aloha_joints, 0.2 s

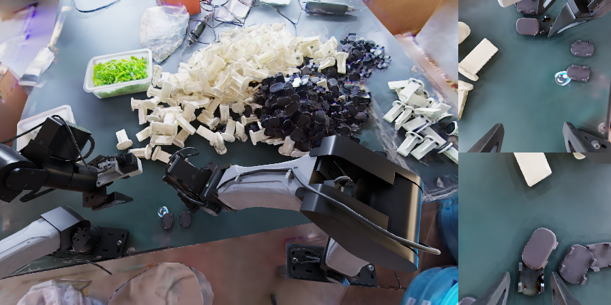R joints 70 101 53 -13 12 20, 161 48 19, 34 37 -86, 73 -68 -1, 47. L joints -25 41 35 -63 18 40, 121 205 104, 19 -41 -89, -92 -38 -2, 63. Camera -50 -91 632, 48 8 -87, 9 -99 -4
[-0.435, 0.708, 0.615, -1.099, 0.309, 0.697, 0.69, 1.226, 1.766, 0.924, -0.221, 0.205, 0.351, 0.51]

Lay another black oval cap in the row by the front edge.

[-0.435, 0.708, 0.615, -1.099, 0.309, 0.697, 0.69, 1.226, 1.767, 0.923, -0.225, 0.209, 0.359, 0.21]
